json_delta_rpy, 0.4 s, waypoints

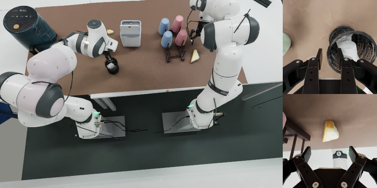R 411 -421 78, -69 16 -71, -23 -97 0, 87. L 352 214 95, 0 0 -100, -91 -42 0, 32. Camera -221 28 1098, 29 -2 -96, -8 -100 -1

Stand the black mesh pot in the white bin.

{"right": {"position": {"x": 0.1, "y": 0.1, "z": 0.0}, "grip": 1.00}, "left": {"position": {"x": 0.0, "y": 0.7, "z": 0.5}, "rotation": {"roll": 0.0, "pitch": 0.1, "yaw": 0.0}, "grip": 0.00}}
